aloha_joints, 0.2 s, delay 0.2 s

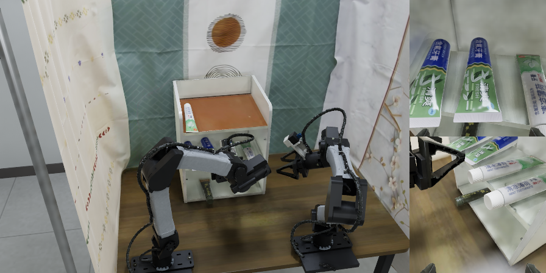R joints -17 46 42 -60 -63 -62, 187 -171 216, 45 80 -41, 87 -49 -1, 71. L joints -74 87 60 -43 -75 -69, 235 35 216, 95 18 -25, 18 -98 -1, 75. Camera -862 248 1061, 83 -12 -55, -15 -99 -1
[-1.300, 1.514, 1.043, -0.757, -1.307, -1.207, 0.80, -0.299, 0.803, 0.725, -1.050, -1.100, -1.077, 0.76]

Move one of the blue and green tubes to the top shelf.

[-1.175, 1.462, 0.896, -0.218, -1.214, -0.761, 0.70, -0.299, 0.803, 0.725, -1.050, -1.100, -1.077, 0.75]
